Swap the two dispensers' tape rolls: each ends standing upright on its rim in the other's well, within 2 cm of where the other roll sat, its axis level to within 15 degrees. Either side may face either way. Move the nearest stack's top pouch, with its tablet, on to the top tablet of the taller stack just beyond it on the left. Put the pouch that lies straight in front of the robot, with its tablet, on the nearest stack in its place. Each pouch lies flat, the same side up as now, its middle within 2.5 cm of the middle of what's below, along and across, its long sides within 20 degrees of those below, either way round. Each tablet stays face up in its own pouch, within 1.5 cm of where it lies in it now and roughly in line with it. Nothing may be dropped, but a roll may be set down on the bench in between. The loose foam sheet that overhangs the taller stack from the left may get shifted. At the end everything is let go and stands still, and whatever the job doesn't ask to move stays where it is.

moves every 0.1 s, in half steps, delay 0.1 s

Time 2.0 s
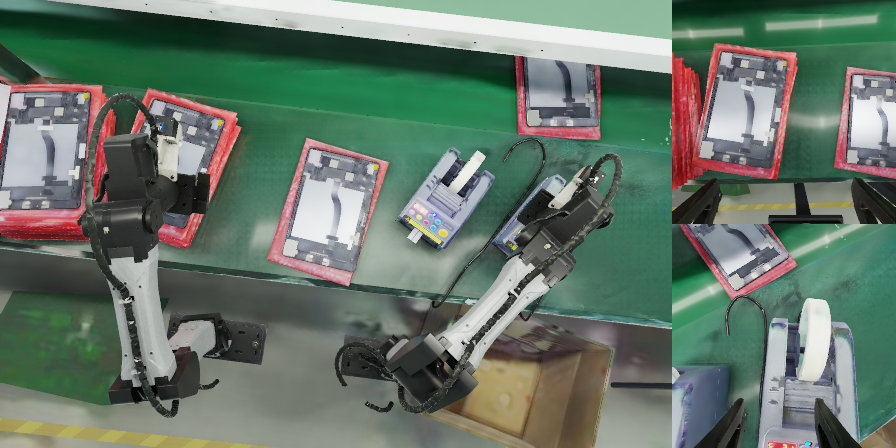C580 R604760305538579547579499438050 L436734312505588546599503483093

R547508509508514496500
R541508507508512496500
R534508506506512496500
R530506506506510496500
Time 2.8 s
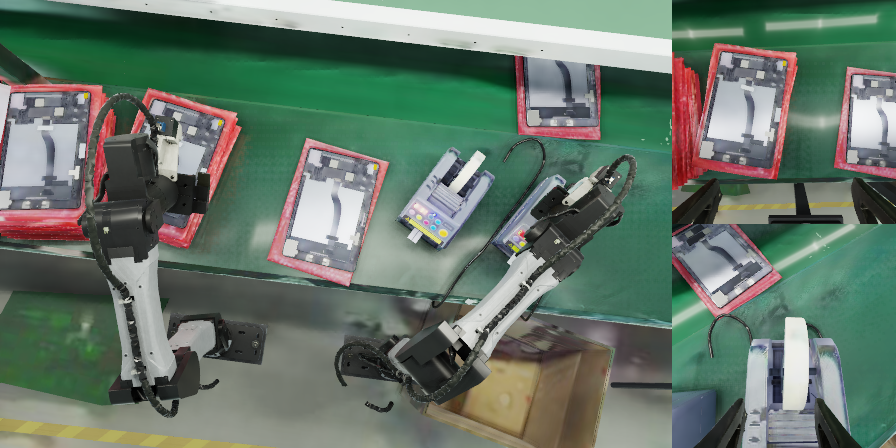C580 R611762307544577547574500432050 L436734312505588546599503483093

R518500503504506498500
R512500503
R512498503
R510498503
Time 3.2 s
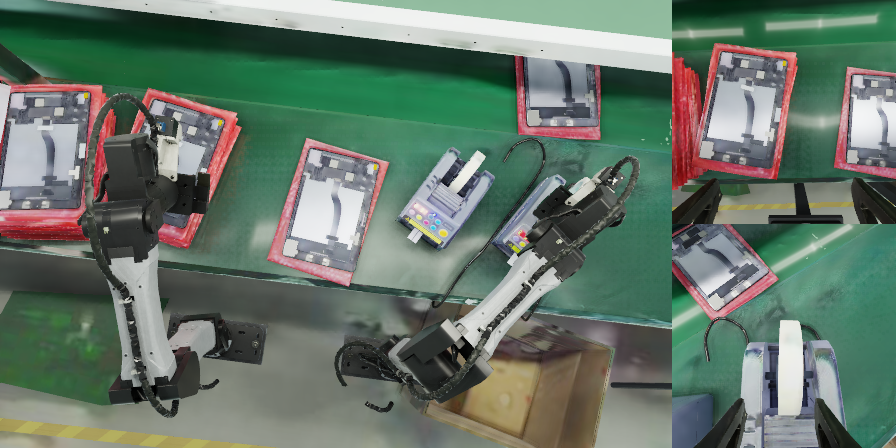C580 R613763307544576547573500431050 L436734312505588546599503483093

R510498503
R510498503
R510498503
R510498503
R510498503
R508500501
R508498501
R504498500
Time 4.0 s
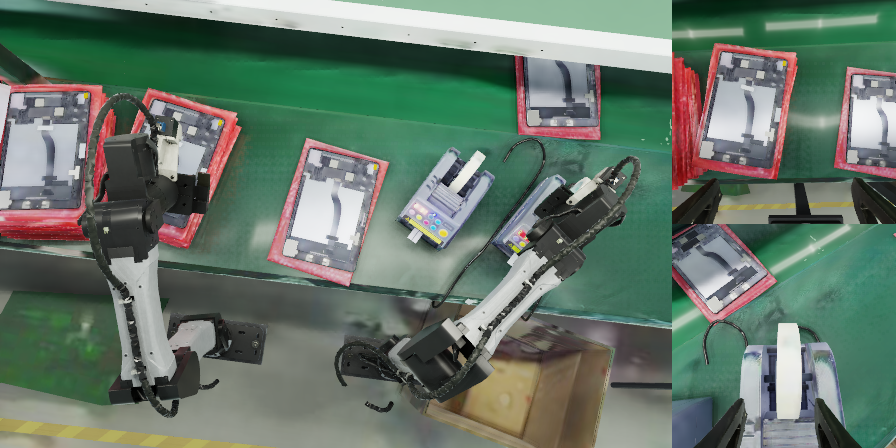C580 R614763307545576547572500430050 L436734312505588546599503483093

hold
hold
R513514509500500500492
R523528517500500500492
R534544528
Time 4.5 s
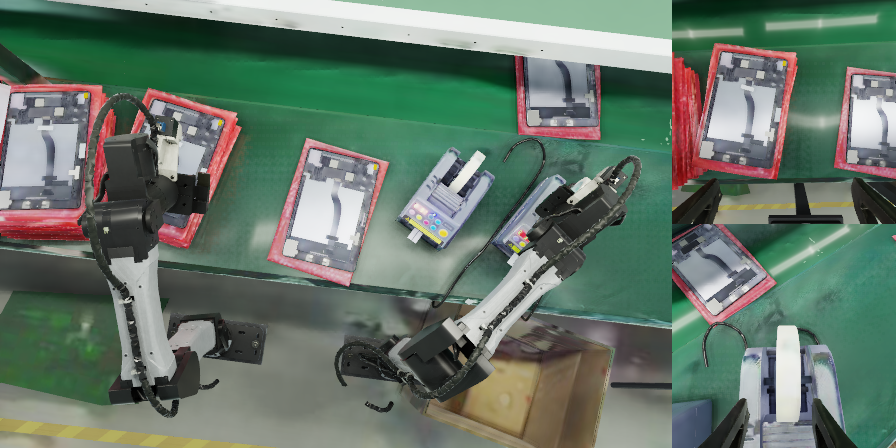C580 R614764308545576547572500430045 L436734312505588546599503483093

R538548532
R534532530
R528516524504502496500
R519496517506502494494
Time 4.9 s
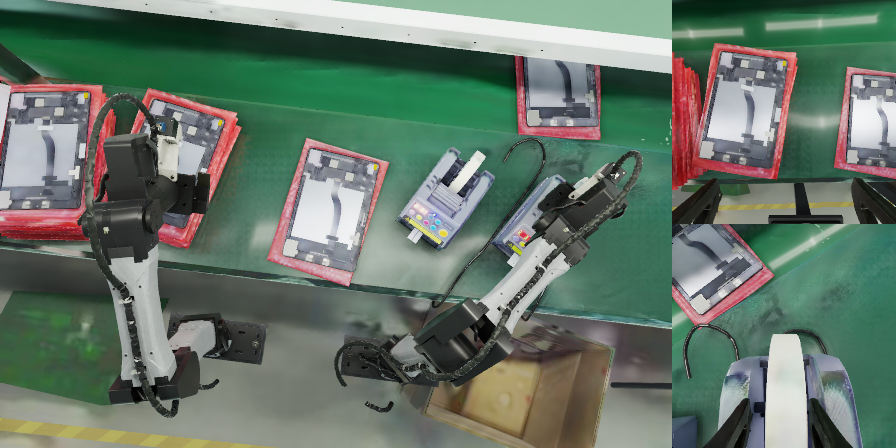C580 R619774311544578545572501430043 L436734312505588546599503483093

R515484513506500494494
R509484509504500494500
R506486508
R504488508
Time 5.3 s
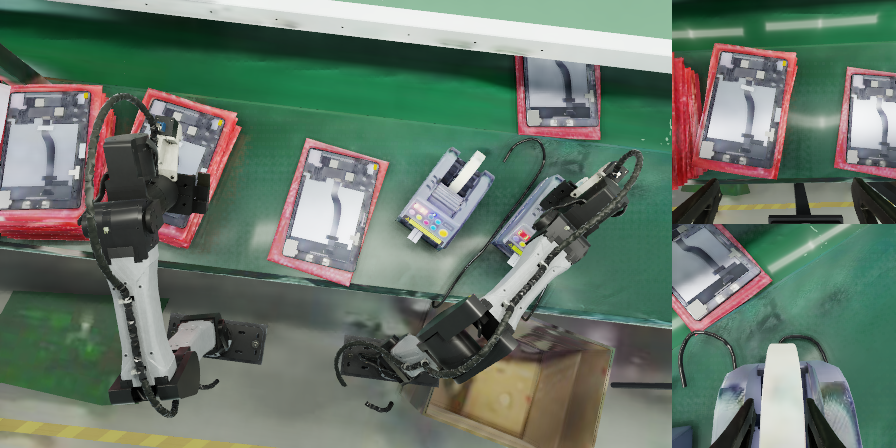C580 R620774312545577546571500430037 L436734312505588546599503483093

R504488506
R504488506502500498463
R504488506502500498463
R503488508502498498482
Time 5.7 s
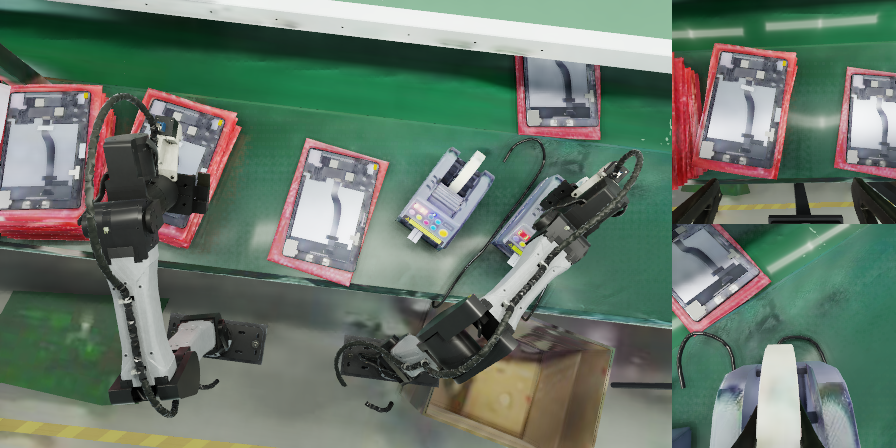C580 R620774312546576546571500429019 L436734312505588546599503483093

R503488508502498498482
R503488508502498498482
R503466508
R503444508
R502408506
R496388502
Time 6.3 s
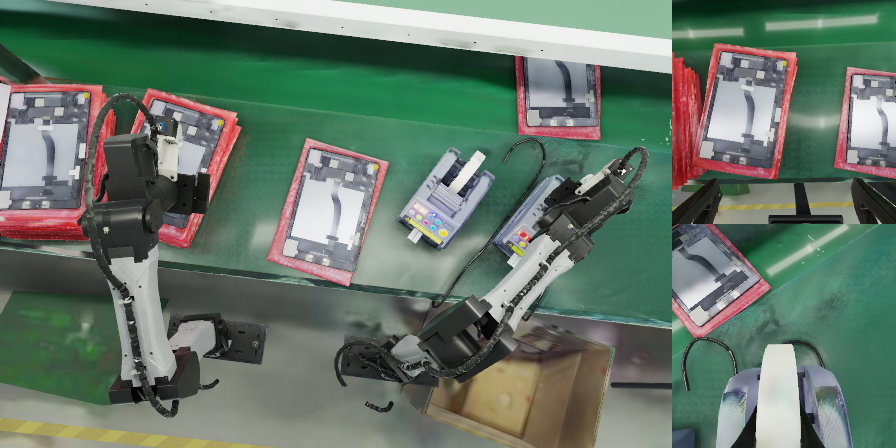C580 R622769313547575546571500429019 L436734312505588546599503483093

R492392497
R488410493496498506490
R489444483493498510490
R495466478491498511490
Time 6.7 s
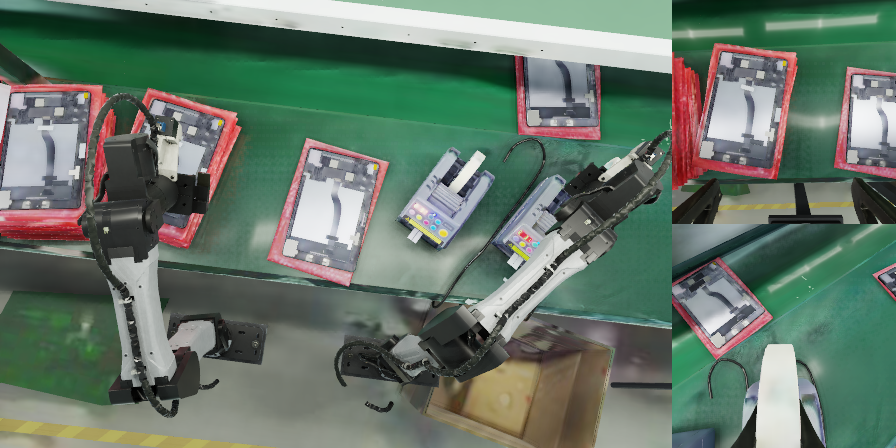C580 R624748315550571549571499429019 L436734312505588546599503483093

R510484465491500511490
R523490458493498508490
R539498451494496506490
R549502447494494504490
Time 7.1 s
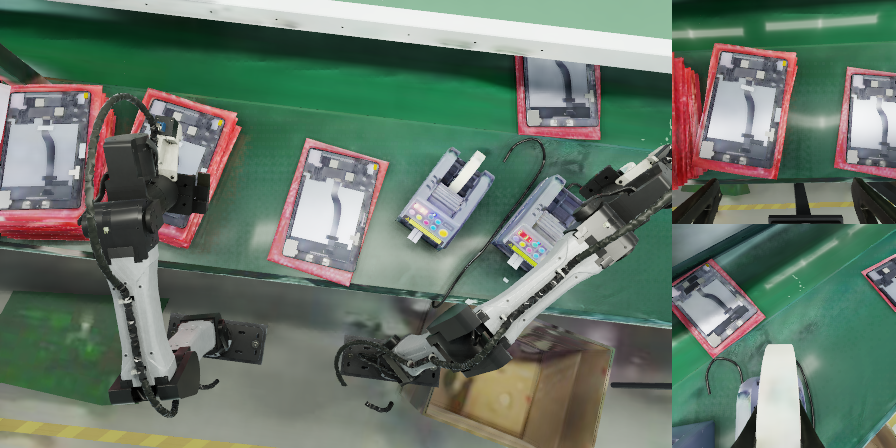C580 R627743311549574547569500427019 L436734312505588546599503483093

R536504462496492504490
R536502464498490502490
R538498464498488502490
R548496459500488500490
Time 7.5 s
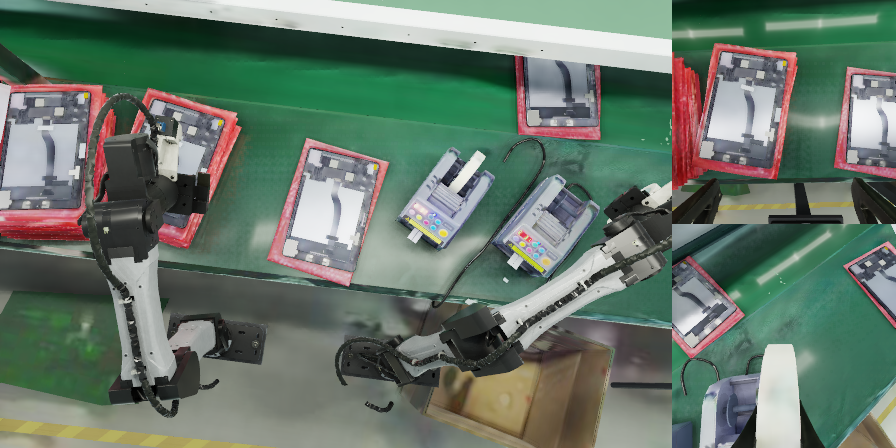C580 R636744302549575544566500425019 L436734312505588546599503483093

R555500452500488500490
R555508450500488502490
R532506472500488502490
R521526481500488502490
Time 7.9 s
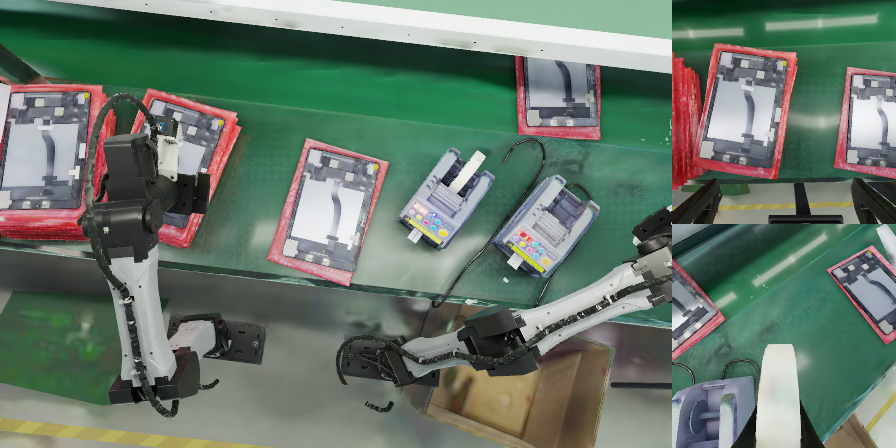C580 R647744294550575544567500426019 L436734312505588546599503483093

R515544483500488504490
R509566491500488502490
R508582497502490500490
R504564502502492498490
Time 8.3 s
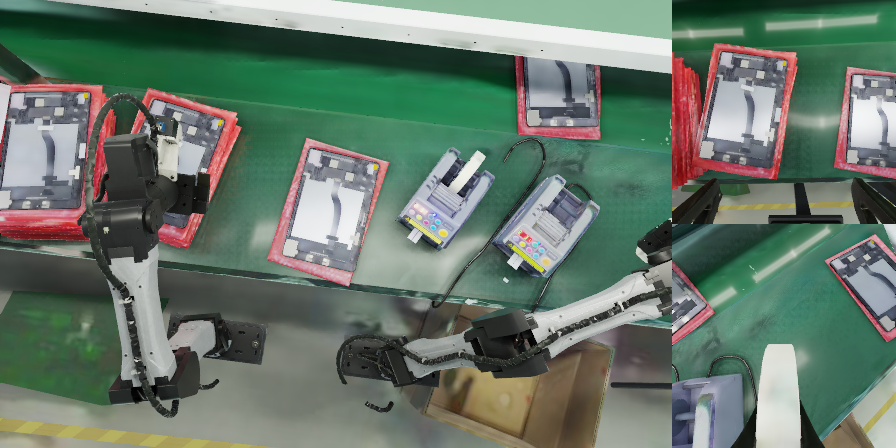C580 R652754289546577544568501426019 L436734312505588546599503483093

R501540508505490490490
R505520512509490483490
R503534510507492484490
R501542510507492486490
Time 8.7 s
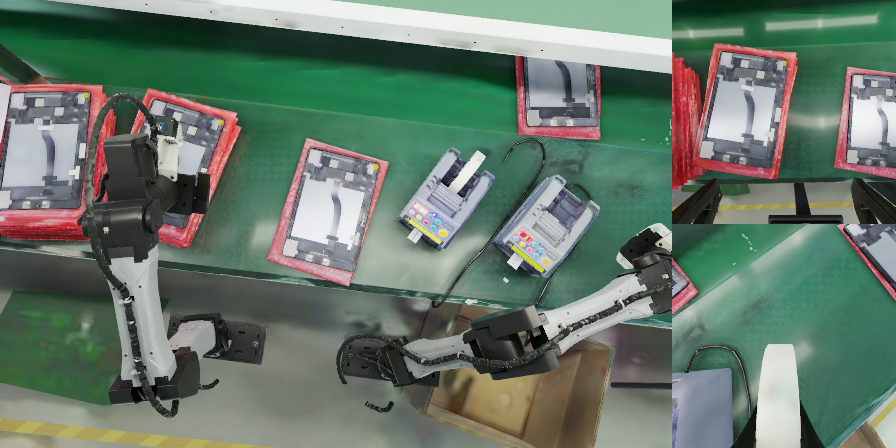C580 R652768288542580543568503427019 L436734312505588546599503483093

R505536510507494486490
R505522510507494484490
R507510510509494483490
R507492510507494486490
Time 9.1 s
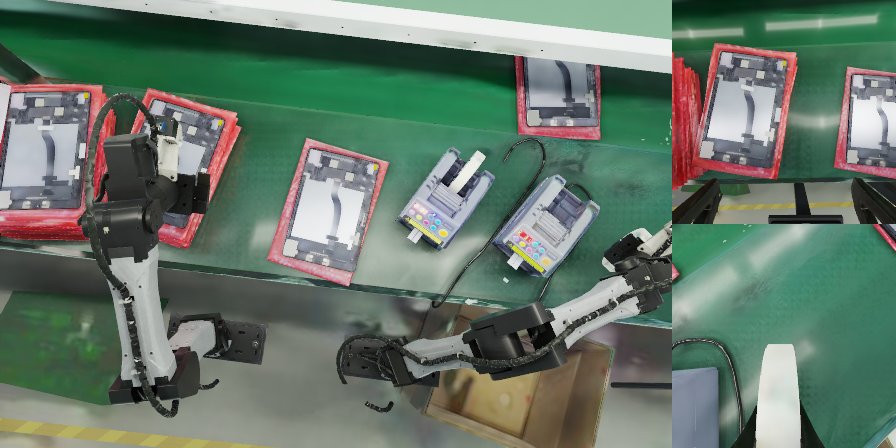C580 R651783288542580543568503427019 L436734312505588546599503483093

R505490510507494488490
R503492510505494488490
R498502506505494492490
R494506506504494494490
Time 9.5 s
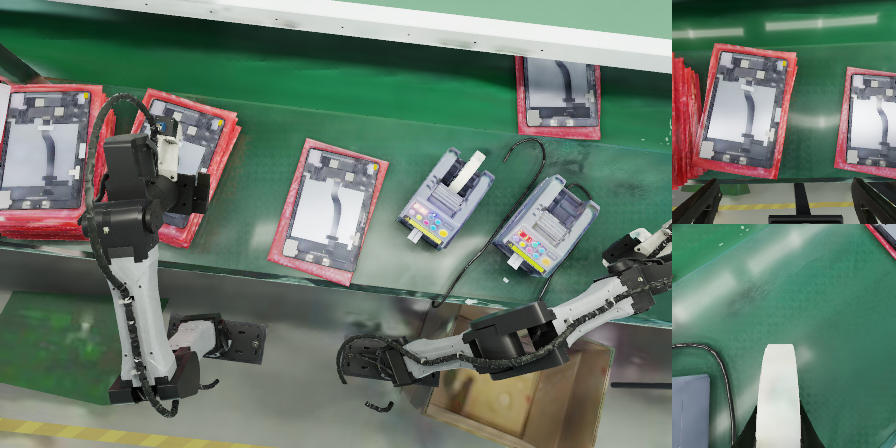C580 R652785288545577544569501427019 L436734312505588546599503483093

R496502506504494494490
R496502506504494494490
R494506506504494496490
R494508506502494498490
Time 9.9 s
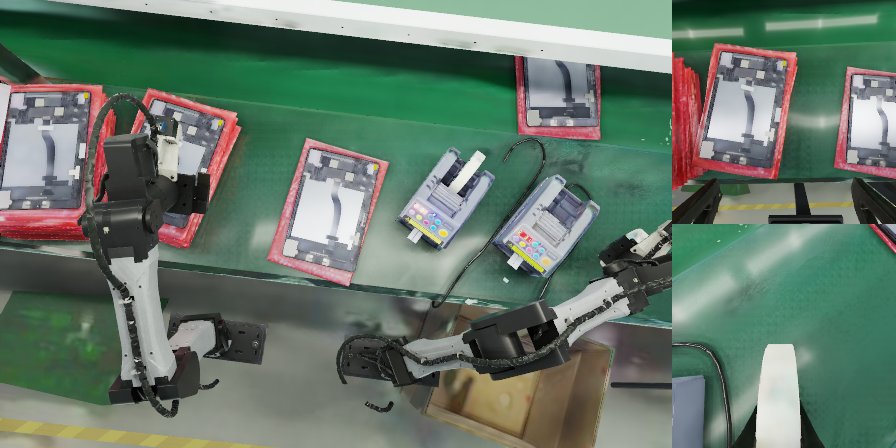C580 R652787288546577544569501427019 L436734312505588546599503483093

R494506506502494498490
R494504506502494498490
R492504504502494500490
R492506504502494500490
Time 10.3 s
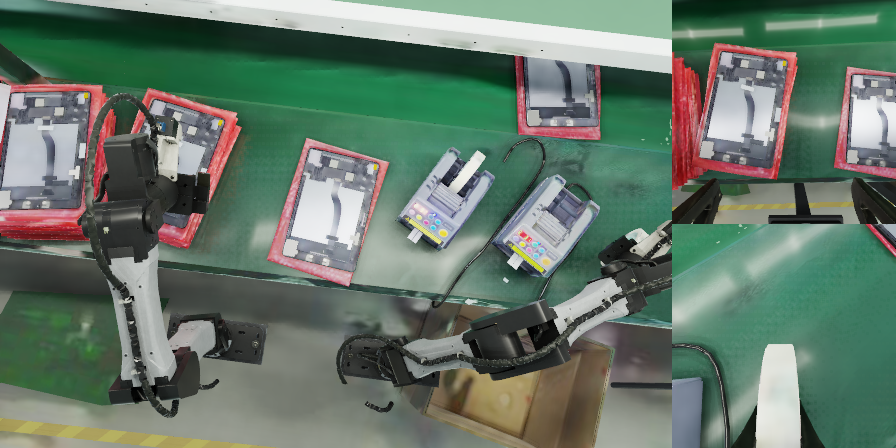C580 R652788289547576545569500427019 L436734312505588546599503483093

R490504505502494500490
R490506505502494500490
R490504505502494500490
R490502505502494500490
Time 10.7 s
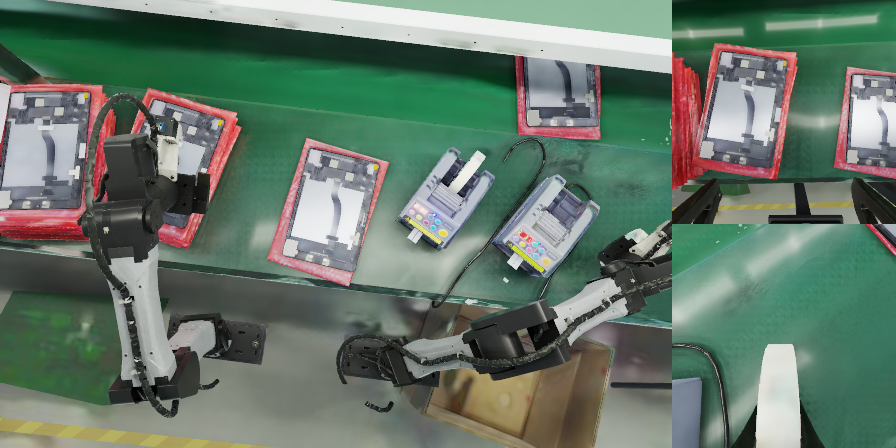C580 R652788289547576545569500427019 L436734312505588546599503483093

R492502504502494500490
R490502505502494500490
R492500504500494500490
R494498504500494500490
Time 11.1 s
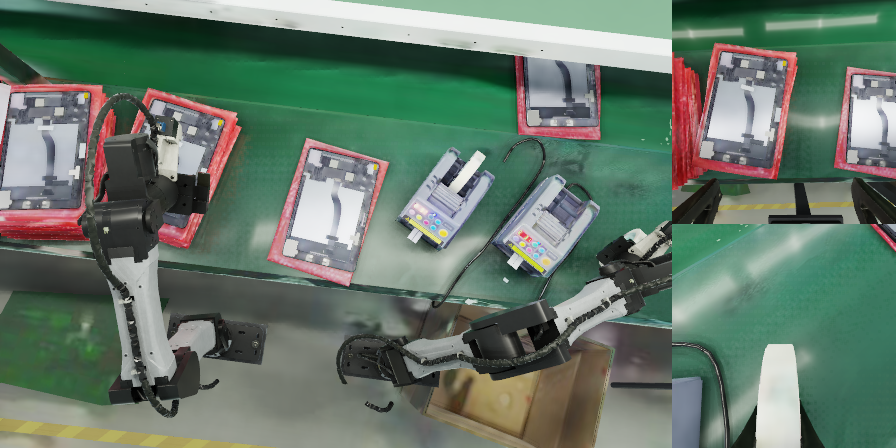C580 R652789289547576545569501427019 L436734312505588546599503483093

R494496504
R494496504
R494496504
R494498504
R494498504
R494498504
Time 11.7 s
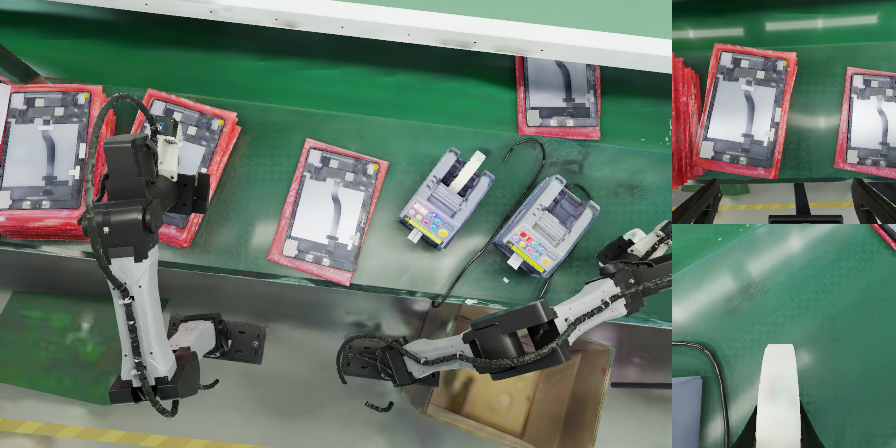C580 R652789289547576545569500428019 L436734312505588546599503483093

R494498502
R496498502
R496498502
R496498502
R496498500
R496498500
R496498500
hold
R496498500500498500526
R498498500500500500526
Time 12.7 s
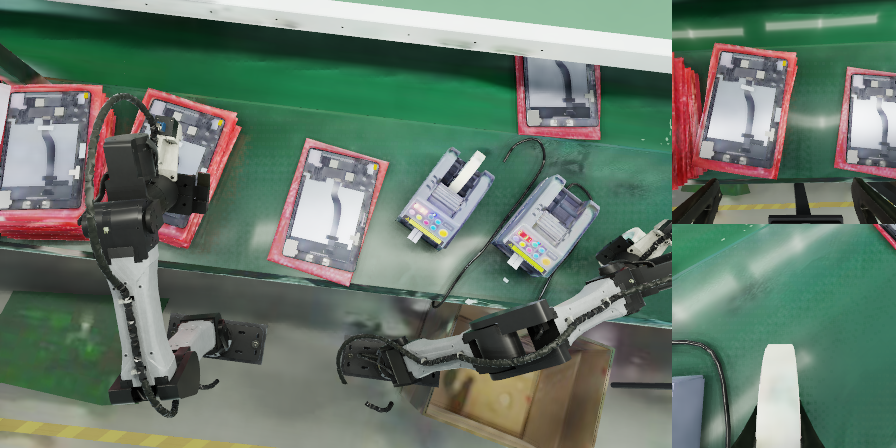C580 R652789289546576546570500429021 L436734312505588546599503483093

R498498500500500500521
hold
hold
hold
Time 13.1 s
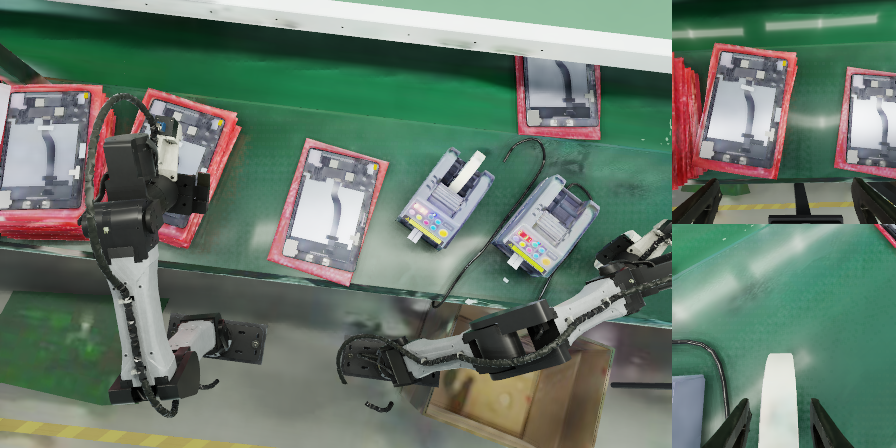C580 R652789289546576547571500429044 L436734312505588546599503483093

R496476496
R492456493
R487416487
R489374485
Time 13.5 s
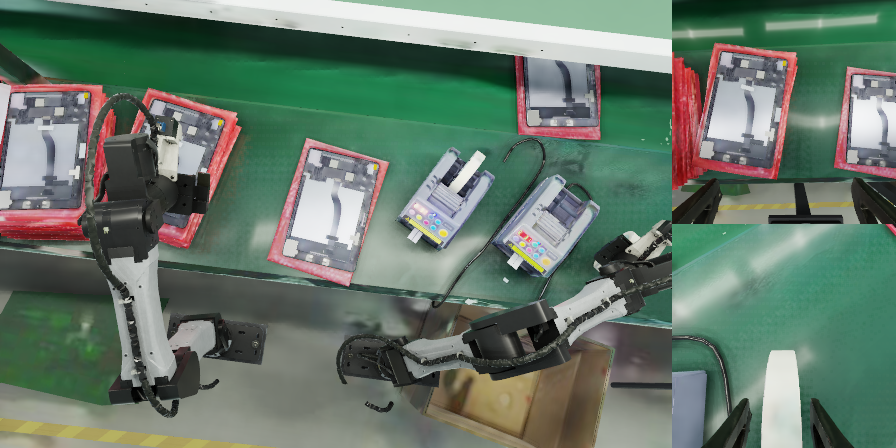C580 R651789289545577546571501429044 L436734312505588546599503483093

R469348490504500494506
R446352495504498496506
R416406509
R409452520
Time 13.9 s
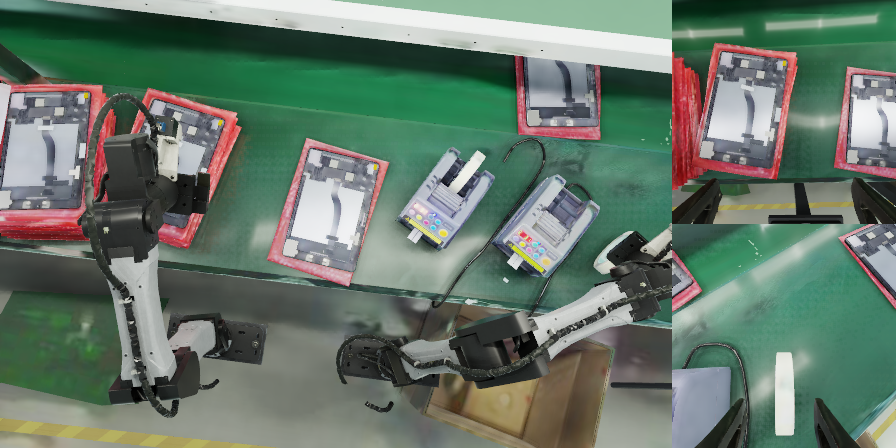C580 R647768287548574547571499429049 L436734312505588546599503483093

R404488532498498506500
R404508532497500508500
R414508528496504504500
R419498525498506502500
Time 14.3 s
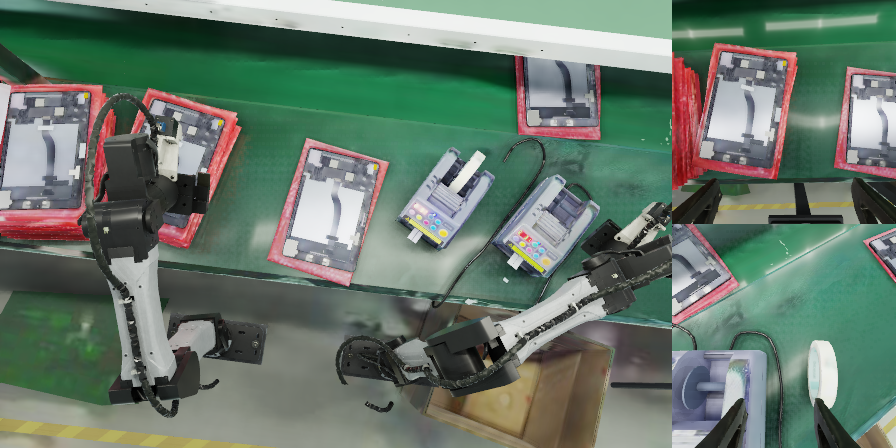C580 R632764293543575549574501433049 L436734312505588546599503483093

R424492527500508498500
R428486529502508496500
R430488526502508496500
R430490526502508496500
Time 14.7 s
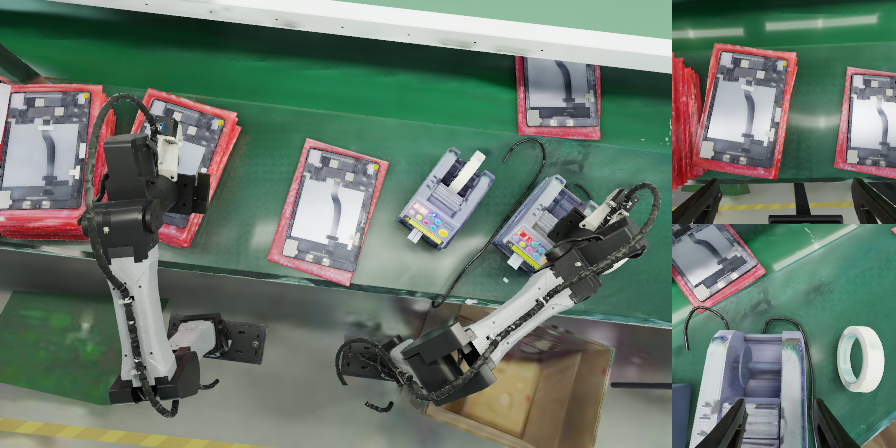C580 R617765299541577549576501435049 L436734312505588546599503483093

R430490526502510496500
R430492526502510496500
R432492528502510496500
R432492526502510496500
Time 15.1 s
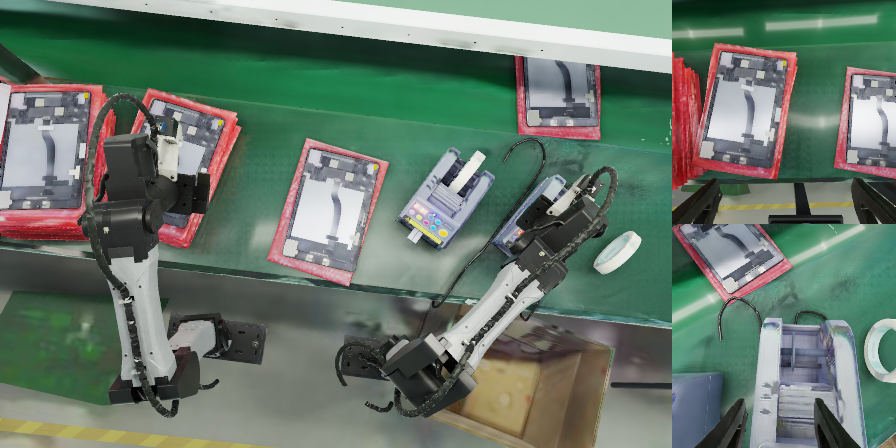C580 R603764304540577550577501437049 L436734312505588546599503483093

R433492524502512496500
R433494524502512498500
R433494522502512498500
R433496522502512498500
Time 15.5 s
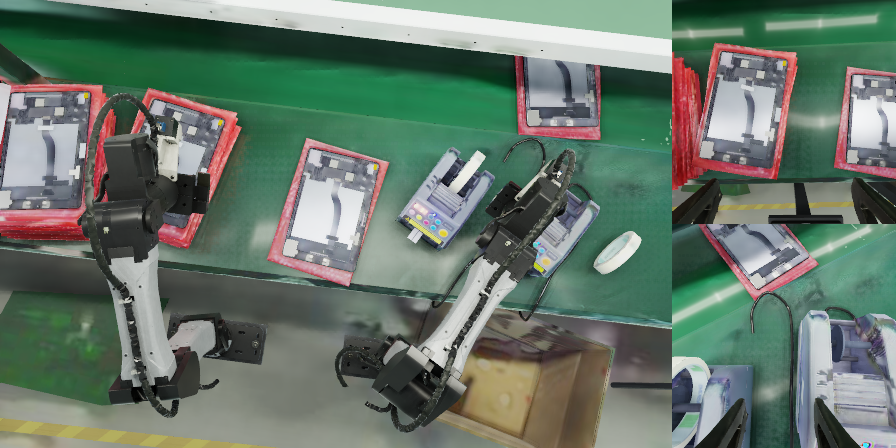C580 R589763311540576551579500438049 L436734312505588546599503483093

R431500518500512498500
R431500518500514498500
R439500514500514498500
R462500504500514498500
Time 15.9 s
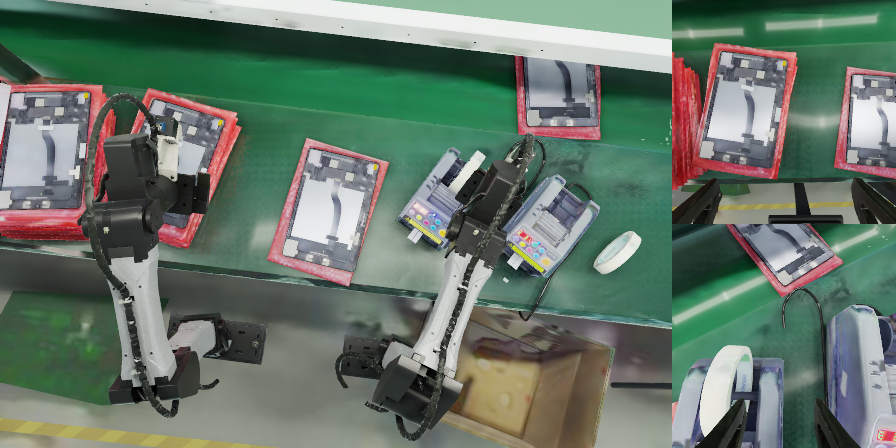C580 R577763316539576552580500440049 L436734312505588546599503483093

R472500500500516498500
R476498500500514496500
R472498502500512496500
R478498503500510496500
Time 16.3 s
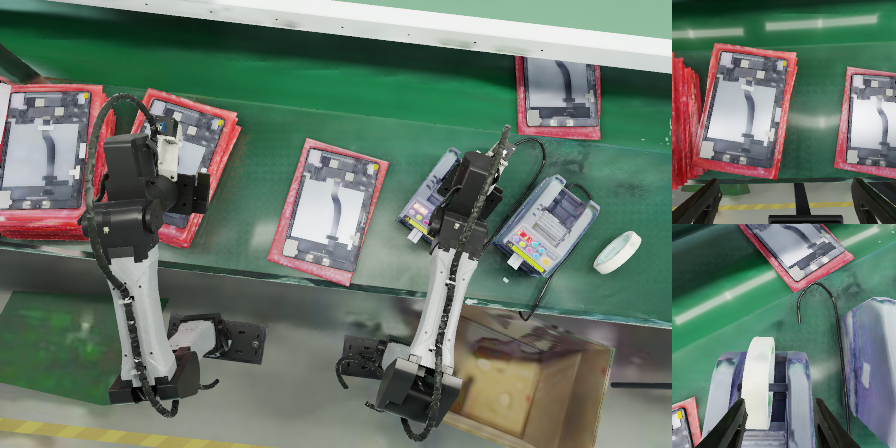C580 R569763319539576552579500439049 L436734312505588546599503483093

R488498501500512496500
R492496501500512496500
R492496501500510496500
R492496503500510496500
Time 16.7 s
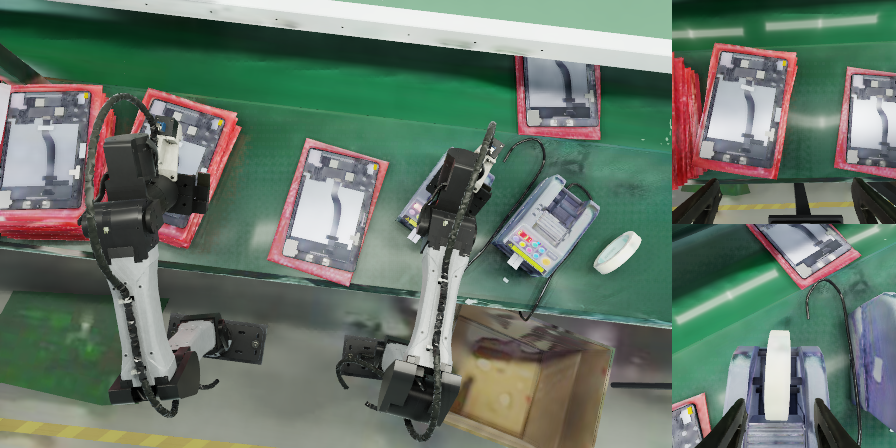C580 R564764320540576552579500439049 L436734312505588546599503483093

R494496504500510496500
R494494506500510496500
R500494504500510496500
R506492504502508496500
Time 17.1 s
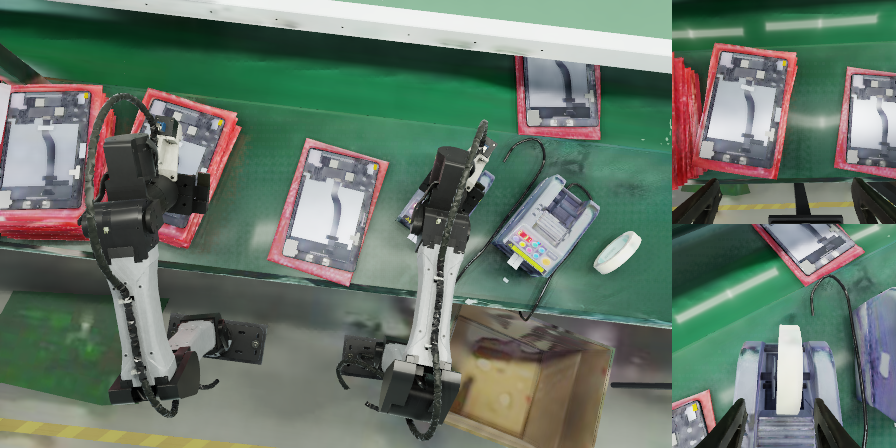C580 R561764321540576551579500439049 L436734312505588546599503483093

R510490501502508496500
R510490501502508496500
R510490501502508496500
R510490501502508496500
R510490501502508496500
R510490501502508496500
R508492501502508496500
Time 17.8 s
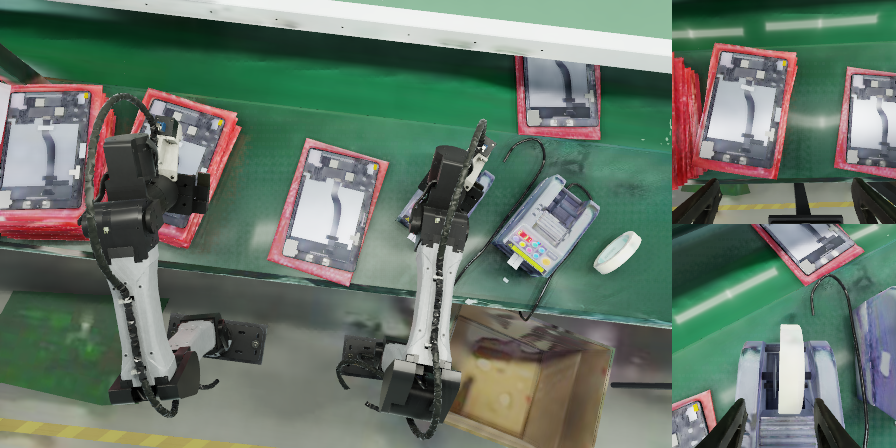C580 R561764321541576550578500438049 L436734312505588546599503483093

R506496502
hold
hold
hold
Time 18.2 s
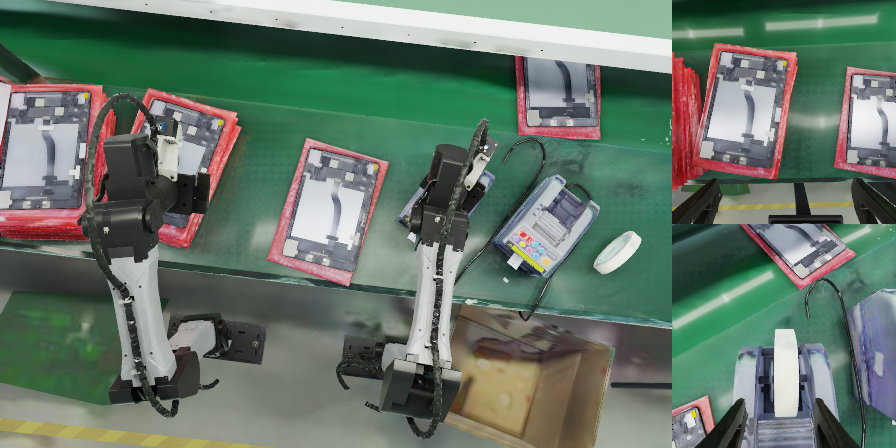C580 R562763321543575550576499436049 L436734312505588546599503483093

hold
R507514512500500500493
R515526519500498500493
R526540530
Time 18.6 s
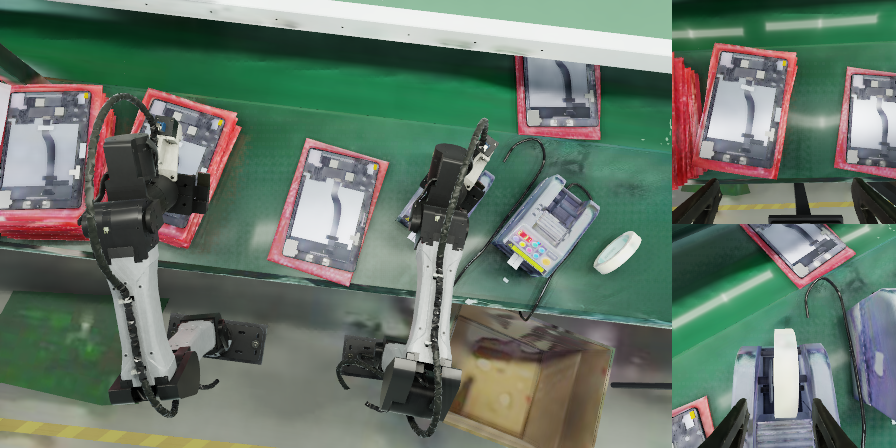C580 R563764321543576549576498435045 L436734312505588546599503483093

R532550536
R530548530
R521542523
R509526515502494500493
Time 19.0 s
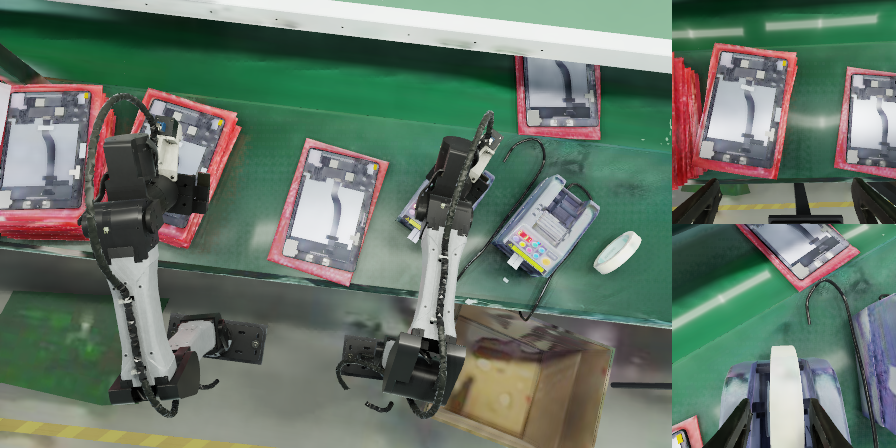C580 R567770326544576548575498434043 L436734312505588546599503483093

R503514510502494500493
R500512504
R500516500
R500516498
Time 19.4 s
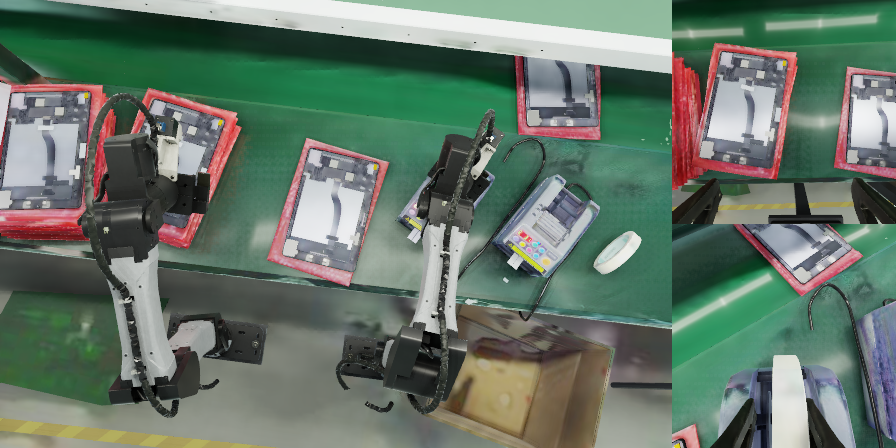C580 R568771328544575550575499434036 L436734312505588546599503483093

R500516498
R500516498498496502464
R500516498498496502464
R500516498498496502481
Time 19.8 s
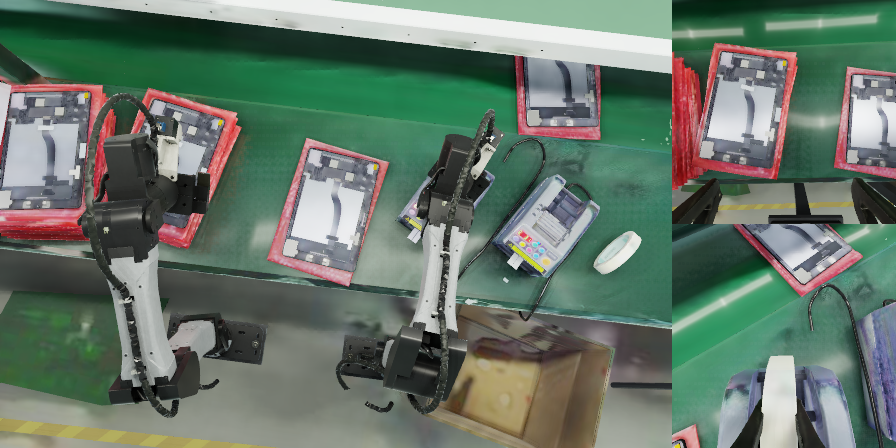C580 R568771328544574550575499434020 L436734312505588546599503483093

R500516498498496502481
R500516498498496502481
R500494498
R500470496
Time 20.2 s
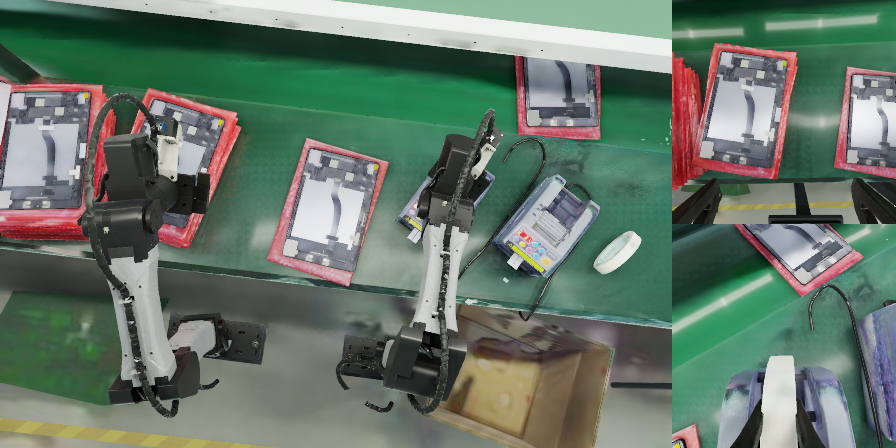C580 R568771328544574550576499435020 L436734312505588546599503483093

R500430496
R500392498
R500382498
R499402490
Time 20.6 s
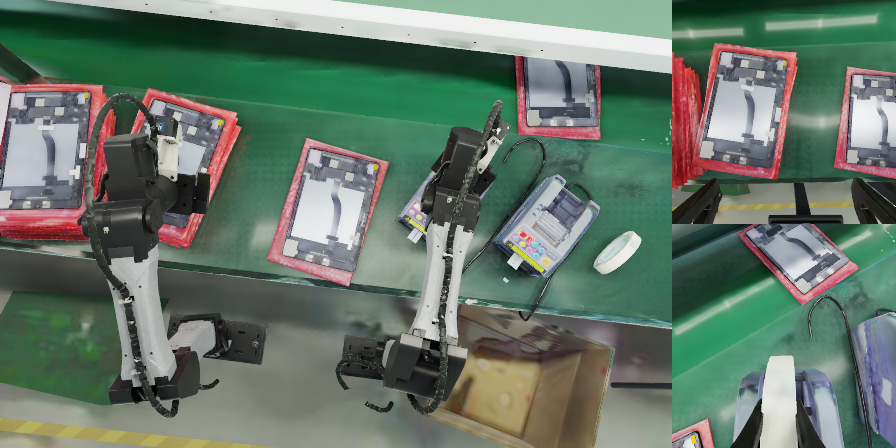C580 R568759329543574552576501435020 L436734312505588546599503483093

R509438479490498503490
R518458475486500503490
R538476472488500503490
R548482471492500501490
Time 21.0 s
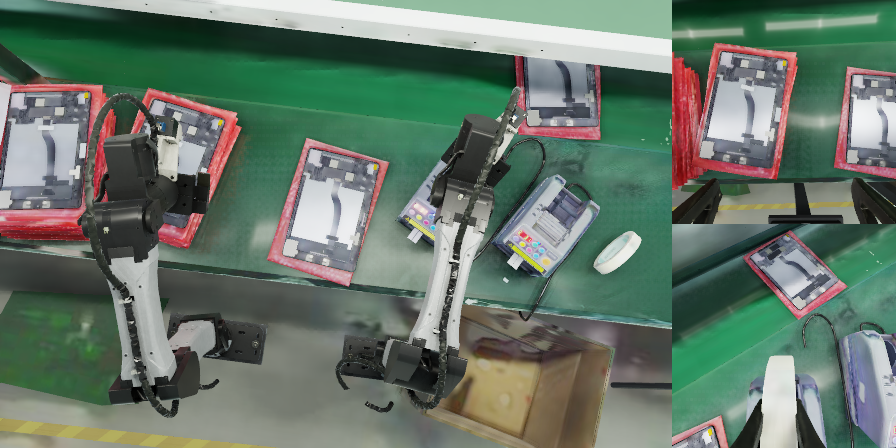C580 R571747329544574552576501435020 L436734312505588546599503483093

R562492470
R570492472496498500490
R563488480
R565486484500496500490
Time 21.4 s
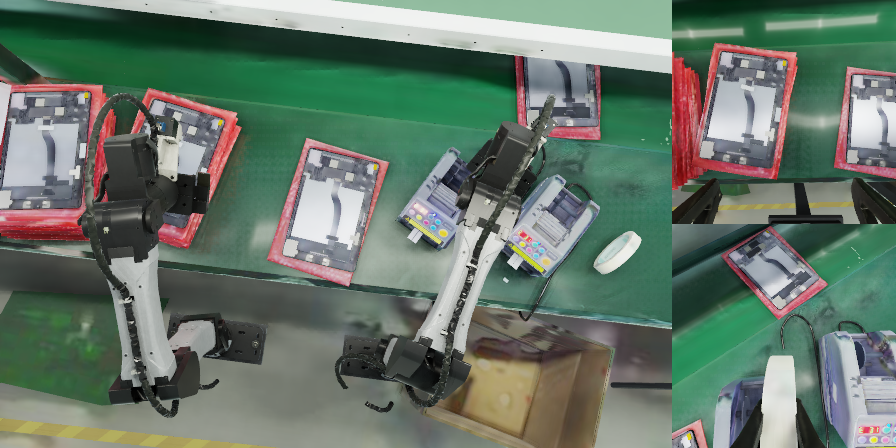C580 R582747323545576547573499432020 L436734312505588546599503483093

R565486484
R575486481502496498490
R551486489
R552484493504494498490
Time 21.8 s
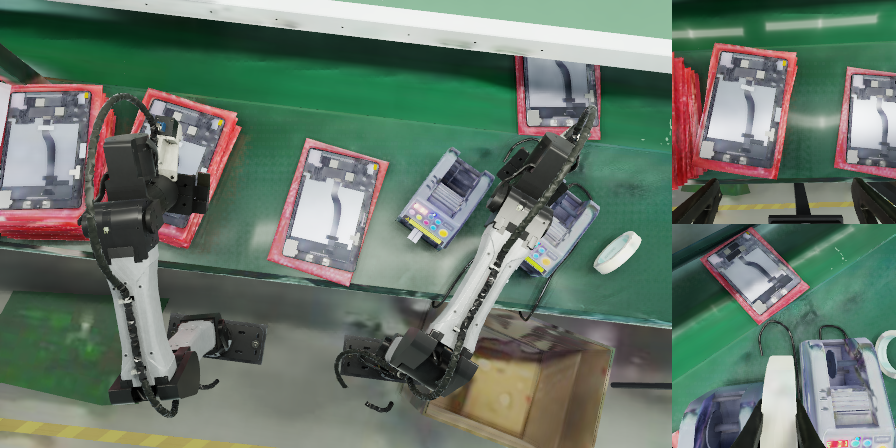C580 R593747320545577546572499430020 L436734312505588546599503483093

R560480492506494498490
R575478489506496496490
R560480490506498496490
R556482492504496496490
